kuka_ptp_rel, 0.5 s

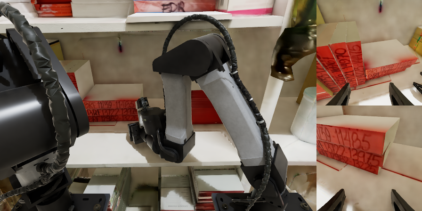R joints 54 128 32 81 28 7, 318 76 35, 88 42 -22, 43 -90 0, 69. L joints 44 49 21 3 55 21, 272 303 193, 94 -22 -25, -23 -97 0, 59. Camera -244 3 424, 87 0 -49, 0 -100 -1

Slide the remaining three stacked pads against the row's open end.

R: PTP_REL {A1 0.25, A2 -1.03, A3 -1.72, A4 0.72, A5 0.30, A6 -0.09}
R: GRIP(69.9)
L: GRIP(60.0)
